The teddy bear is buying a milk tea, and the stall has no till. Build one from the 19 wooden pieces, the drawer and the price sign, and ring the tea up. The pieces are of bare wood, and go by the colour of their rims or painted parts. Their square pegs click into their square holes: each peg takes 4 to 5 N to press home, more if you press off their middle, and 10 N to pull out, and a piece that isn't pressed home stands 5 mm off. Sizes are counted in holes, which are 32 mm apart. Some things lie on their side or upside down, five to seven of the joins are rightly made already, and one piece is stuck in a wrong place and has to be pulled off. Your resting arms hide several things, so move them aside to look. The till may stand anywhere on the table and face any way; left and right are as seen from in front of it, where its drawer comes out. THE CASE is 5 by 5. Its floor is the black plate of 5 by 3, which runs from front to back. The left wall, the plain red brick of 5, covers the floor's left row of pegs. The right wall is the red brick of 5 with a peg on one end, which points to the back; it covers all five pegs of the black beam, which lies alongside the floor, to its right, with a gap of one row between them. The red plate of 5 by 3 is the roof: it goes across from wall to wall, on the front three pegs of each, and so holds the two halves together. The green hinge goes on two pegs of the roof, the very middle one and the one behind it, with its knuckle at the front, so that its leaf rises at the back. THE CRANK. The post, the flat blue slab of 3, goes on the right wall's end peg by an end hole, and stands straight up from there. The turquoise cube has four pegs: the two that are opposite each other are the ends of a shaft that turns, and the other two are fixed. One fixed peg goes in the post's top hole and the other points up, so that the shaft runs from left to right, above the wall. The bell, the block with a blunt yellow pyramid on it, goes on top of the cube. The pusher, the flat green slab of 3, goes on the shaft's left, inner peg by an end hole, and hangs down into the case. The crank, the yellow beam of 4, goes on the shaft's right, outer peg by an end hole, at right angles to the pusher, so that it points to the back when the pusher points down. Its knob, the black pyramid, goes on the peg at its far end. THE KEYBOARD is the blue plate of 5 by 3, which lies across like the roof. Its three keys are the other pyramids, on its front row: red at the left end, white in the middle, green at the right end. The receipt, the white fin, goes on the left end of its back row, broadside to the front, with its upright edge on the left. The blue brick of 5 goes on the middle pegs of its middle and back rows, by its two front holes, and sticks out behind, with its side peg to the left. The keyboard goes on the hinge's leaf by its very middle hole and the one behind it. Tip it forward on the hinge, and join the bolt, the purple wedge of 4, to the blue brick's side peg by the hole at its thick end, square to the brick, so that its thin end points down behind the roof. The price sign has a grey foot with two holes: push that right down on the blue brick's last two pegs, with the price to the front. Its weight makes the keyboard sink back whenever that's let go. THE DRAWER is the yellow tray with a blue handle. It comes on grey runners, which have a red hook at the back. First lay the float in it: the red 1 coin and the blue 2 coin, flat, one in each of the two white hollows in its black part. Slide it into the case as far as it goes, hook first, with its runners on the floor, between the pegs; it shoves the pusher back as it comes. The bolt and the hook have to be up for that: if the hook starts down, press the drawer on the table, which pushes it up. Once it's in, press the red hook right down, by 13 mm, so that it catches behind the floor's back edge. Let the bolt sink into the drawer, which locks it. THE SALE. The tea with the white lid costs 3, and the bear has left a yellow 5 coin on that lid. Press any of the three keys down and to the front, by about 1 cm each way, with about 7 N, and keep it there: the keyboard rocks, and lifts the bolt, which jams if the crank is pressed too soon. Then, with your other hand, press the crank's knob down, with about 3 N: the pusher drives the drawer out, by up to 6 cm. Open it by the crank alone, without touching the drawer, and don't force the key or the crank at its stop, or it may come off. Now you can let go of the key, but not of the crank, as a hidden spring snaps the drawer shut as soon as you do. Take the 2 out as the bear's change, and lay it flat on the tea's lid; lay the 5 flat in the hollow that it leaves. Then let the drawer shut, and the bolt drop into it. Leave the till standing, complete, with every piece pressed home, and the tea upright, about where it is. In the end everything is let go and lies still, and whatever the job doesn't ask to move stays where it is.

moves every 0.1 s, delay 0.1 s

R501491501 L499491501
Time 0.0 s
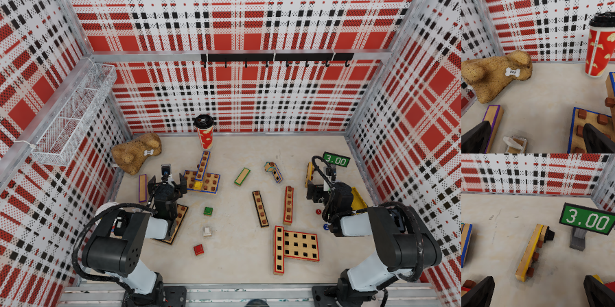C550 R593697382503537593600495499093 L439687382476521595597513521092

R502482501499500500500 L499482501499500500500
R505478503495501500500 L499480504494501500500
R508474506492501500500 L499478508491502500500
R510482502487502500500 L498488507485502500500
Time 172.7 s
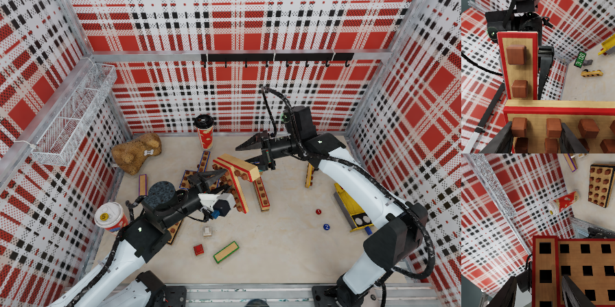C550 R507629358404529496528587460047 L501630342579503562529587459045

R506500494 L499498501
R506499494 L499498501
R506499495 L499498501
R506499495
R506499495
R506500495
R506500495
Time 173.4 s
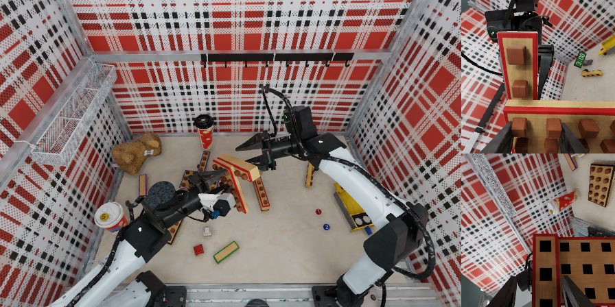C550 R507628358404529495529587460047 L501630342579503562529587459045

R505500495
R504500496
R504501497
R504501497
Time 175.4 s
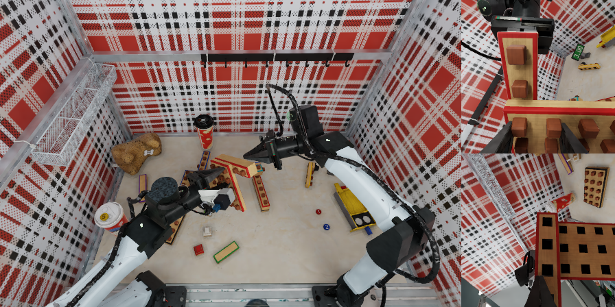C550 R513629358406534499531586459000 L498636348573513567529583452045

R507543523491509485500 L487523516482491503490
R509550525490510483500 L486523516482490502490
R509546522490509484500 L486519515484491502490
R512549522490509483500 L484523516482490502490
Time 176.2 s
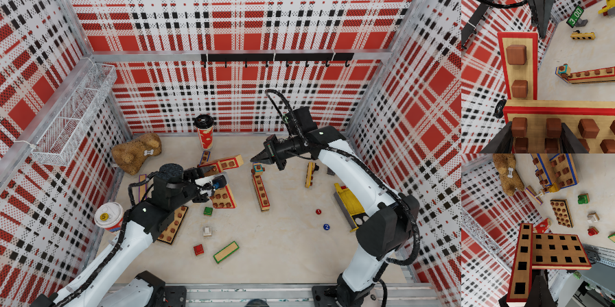C550 R519646368417556507543571444000 L490648357559536572535569437045

R516545513490506483500 L482522510482489502490
R520549511489506481500 L480524509481488502490
R524552508488506480500 L478526506480488502490
R521546506489505482500 L481523505483490501490
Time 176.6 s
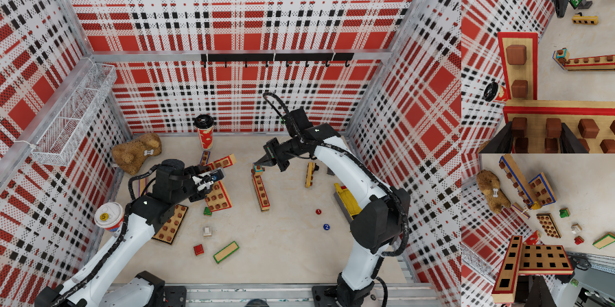C550 R524657372428569507550558436000 L484655361550549572542559431045

R524548504488505481500 L479525504482488502490
R527549503488505479500 L477527502480487502490
R523542502489504482500 L481522501483489501490
R527545500488503480500 L477524500481488501490
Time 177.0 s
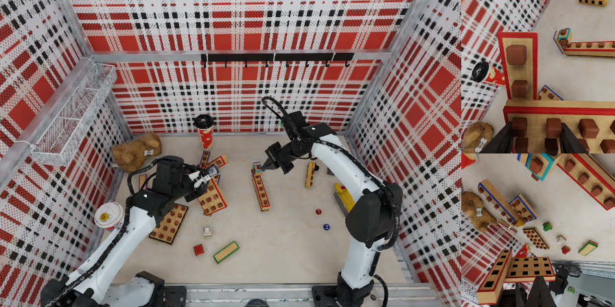C550 R529665373438578505554547430000 L479660363542558570548551429045

R531547497486503478500 L475526498479486501490
R533547495486503477500 L471529497476484502490
R534546493485502477500 L469531495475483502490
R525535492488501483500 L468533490474483502490
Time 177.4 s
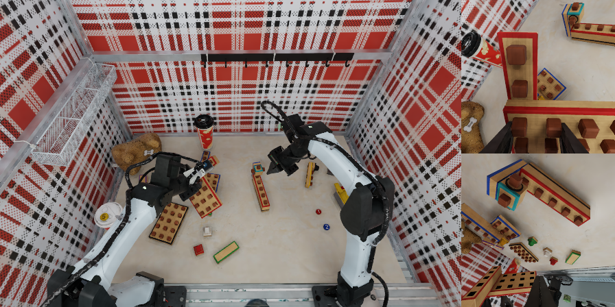C550 R537674373452588500559532426000 L472666365533569565557541429045

R516525493491501488500 L467532487474482502490
R510519493493501492500 L468531484473482502490
R507517494493501494500 L468530482473482502490
R506516495493500495500 L468529479473481502490
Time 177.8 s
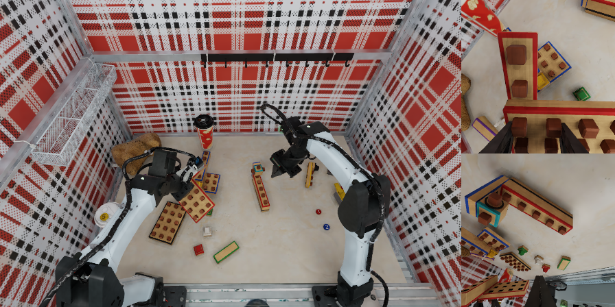C550 R540677373459591497561525424000 L461674365520582554570526434045

R505516495494500495500 L468529475473481502490
R505516496494501495500 L469527472472481502490
R505516496494501495500 L469526470472481502490
R505516495494501495500 L470525468471481502490
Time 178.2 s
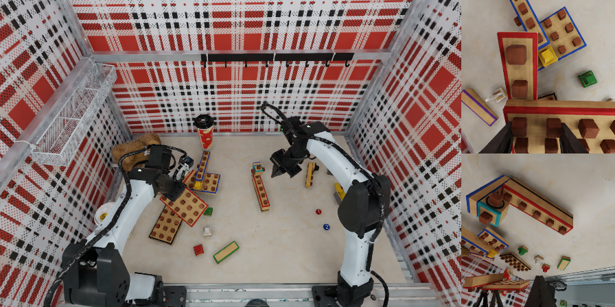C550 R540677373459591498561525425000 L453680363511590542580517442045

R505516495494501495500 L471524465471481502490
R505516495493501495500 L472523462470481502490
R505516495493501496500 L473522459470481502490
R504516495494501496500 L481516463475486502490
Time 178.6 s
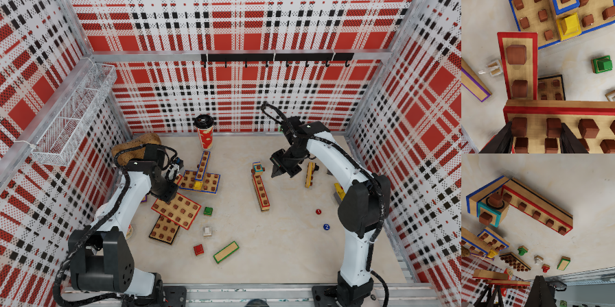C550 R541677373460591498561525425000 L445685359504596526589509455045

R504516496494501496500 L485516463476488501490
R505517496494501495500 L487515464477489501490
R505517495493501495500 L487515465477489501490
R505517495493501495500 L489513467479491501490
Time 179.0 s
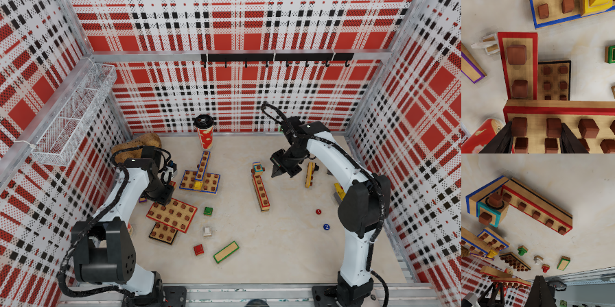C550 R541677373460591498561525425000 L439689355500599513594504466045

R505516495493501495500 L493512470482494501490
R505516495494501495500 L496512472485496500490
R504516496494501496500 L498513473486497500490
R504516496494501496500 L498516473486497499490
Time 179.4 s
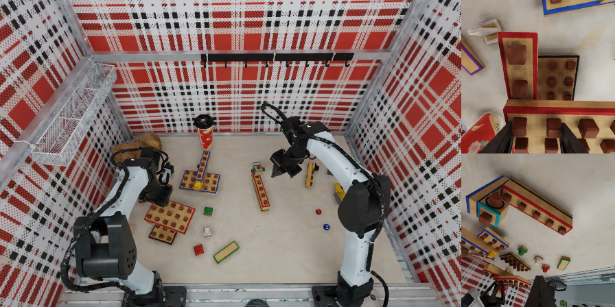C550 R541677373460591498561525425000 L438691354499599511595504469045

R504517495493501496500 L499519472485498499490
R505517495493501495500 L499520471485498499490
R505517495493501495500 L499517472485498499490
R505517495494501495500 L499514472486498499490
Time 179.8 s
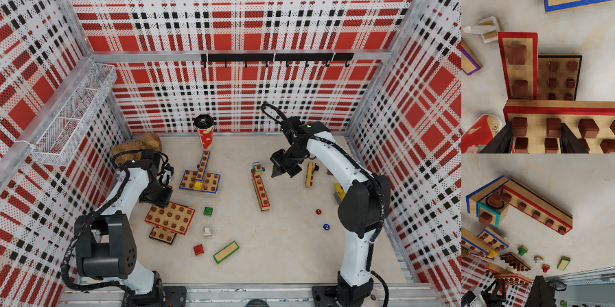C550 R541677373460591498561525425000 L438693354499600510595504469045

R505516496494501495500 L499511473486498499490
R505517496494501496500 L500511472486498499490
R504517495493501496500 L500510472485498499490
R504517495493501496500 L500510471485498499490
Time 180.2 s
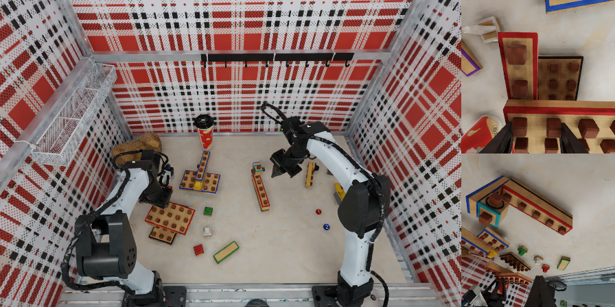C550 R541677373460591498561525425000 L438694354499599510595504470045

R505517495493501495500 L500510471485498499490
R505517495493501495500 L500510471485498499490
R505517495493501495500 L500510471485498499490
R505517496494501495500 L500510471485498499490
R505516496494501495500 L500509473486498500490
R504517496494501496500 L500507475488499500490
R504517495494501496500 L500503479491500500490
R504517495493501496500 L500501483492500500490
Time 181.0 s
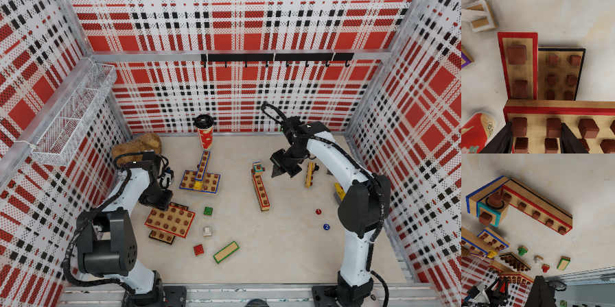C550 R541677373460591498561525425000 L437696352499600505596502471045

R505517494493501495500 L500501484493500500490
R505517494493501495500 L500500484493500500490
R505517495493501495500 L500500485493500500490
R505517495493501495500 L500500485493500500490
R505517495494501495500 L500500485493500500490
R504516496494501496500 L500500485493500500490
R504516496494501496500 L500500485493500500490
R504517495493501496500 L500500487494500500490
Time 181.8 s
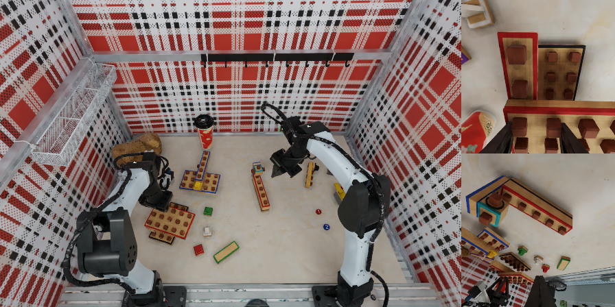C550 R541677373460591498561525425000 L438696350499600503596501471045

R505517495493501495500 L500500490496500500490
R505517495493501495500 L500500494
R505517495493501495500 L500500496
R505517496494501495500 L500500497
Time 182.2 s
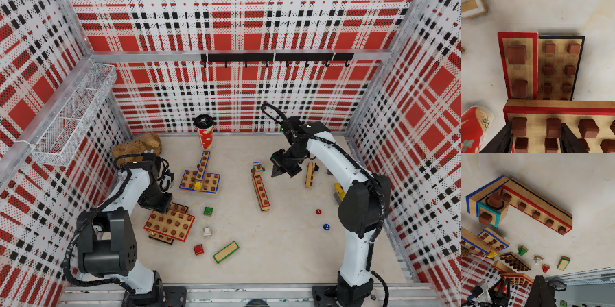C550 R541677373460591498561525425000 L438696348500600499596500471045

R504517496494501495500 L500500497
R504516496494501496500 L500500497
R504517495493501496500 L500500497
R504517495493501496500 L500500497
R505517495493501495500 L500500497
R505517495493501495500 L500500497
R505517495494501495500 L500500498
R504517496494501495500
R504517496494501495500
R504517495493501496500
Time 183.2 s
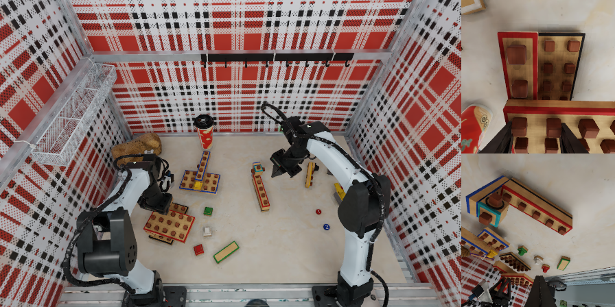C550 R541677373460591497561525425000 L438696348500600498596500471045

R504516495493501496500
R504517495493501495500
R505517495493501495500
R505517496494501495500
R504516496494501496500
R504516496494501496500
R504517495493501496500
R505517495493501495500
R505517495493501495500
R505517495494501495500
R504517496494501495500
R504517495494501496500
R504517495493501496500
R505517494493501495500
R505517494493501495500
R505517495493501495500
R505516495493501495500
R504517495493501496500
R504516496494501496500
R504517496494501496500
R505517496494501495500
R505517495493501495500
R505517494493501495500
R505517495493501495500
R504517495493501495500
R504517495494501496500
R504516496494501496500
R504517495494501496500
R505517494493501495500
R505517494493501495500
R505517494493501495500
R505517495493501495500
R505517495493501495500
R504515496494501496500
R503513496495501497500
R503512497496501497500
R503512497496501497500
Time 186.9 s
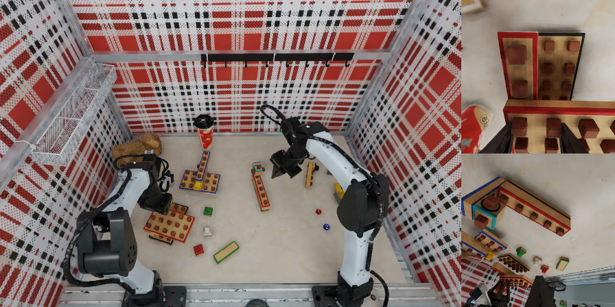C550 R541678373461592496561523424000 L438696348500600498596500471045

R503512496495501497500
R503512496495501497500
R503512496495501497500
R503512496495501497500
R503512496495501497500
R503512497496501497500
R503512497496501497500
R503512497495501497500
R503512496495501497500
R503512496495501497500
R503512497496501497500
R503512497496501497500
R503512497495501497500
R503512496495501497500 L500502500
R503512496495501497500 L499504500
R503512497496501497500 L499506500
R503512497496501497500 L499508500
R503512496495501497500 L499509501
R503512496495501497500 L499508502
R503512496495501497500 L498507503
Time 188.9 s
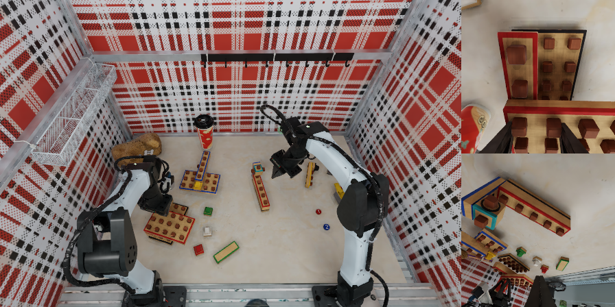C550 R541678373461592496561523424000 L438698347500600497596500471045

R503512496495501497500 L498506503
R503512497495501497500 L498505503
R503512497496501497500 L499505502
R503512497496501497500 L500505502
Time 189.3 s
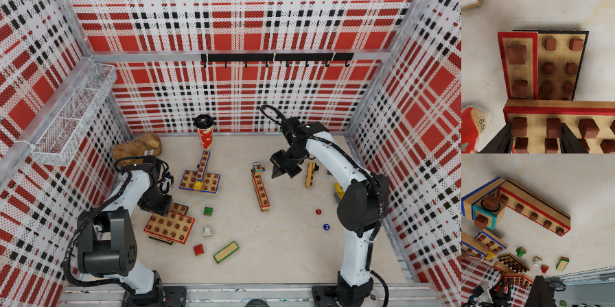C550 R541678373461592496561523424000 L437698347500600498596500471045

R503512497495501497500 L499505502
R503512496495501497500 L499504502
R503512496495501497500 L499504502
R503512497496501497500 L499504502
R503511497496501497500 L499504502
R503512496495501497500 L499504502
R503512496495501497500 L500504501
R503512496495501497500 L500503501
R503512497495501497500 L500503500
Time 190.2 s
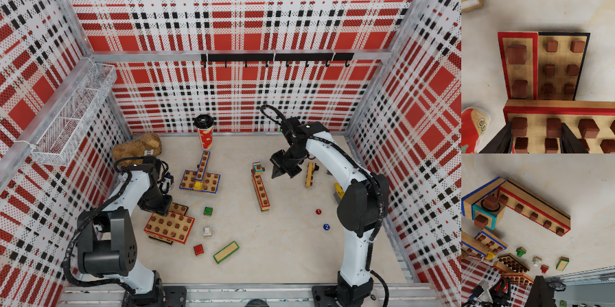C550 R541678373461592496561523424000 L437699347500600499596500471045

R503512497496501497500 L500502500
R503512497496501497500 L500502500
R503512497495501497500
R503512496495501497500
R503512496495501497500
R503512497495501497500
R503512497496501497500
R503511497496501497500
R503512497495501497500
R503512496495501497500
R503512496495501497500
R503512497496501497500
R503512497496501497500
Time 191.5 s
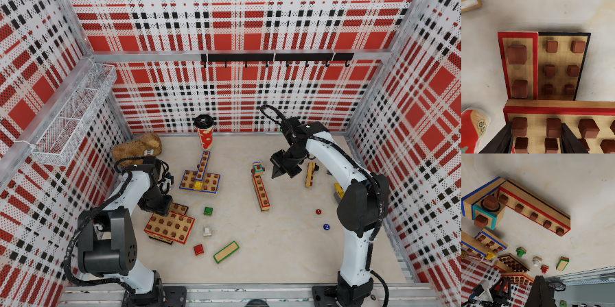C550 R541678373461592496561523424000 L437699347500600499596500471045

R503512497495501497500
R503512496495501497500 L500501500
R503512496495501497500 L500502500499499500490
R503512497496501497500 L500503500
R503512497496501497500 L500503500
R503512496495501497500 L500503501
R503512496495501497500 L499503500499499500490
R503512496495501497500 L501503501
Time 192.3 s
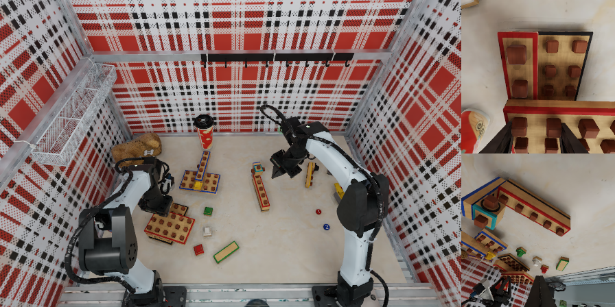C550 R541678373461592496561523424000 L437700347500600497596500471045

R503512496495501497500 L502503501
R503512497495501497500 L501502501499500500490
R503512497496501497500 L501502501
R503512497496501497500 L500502501
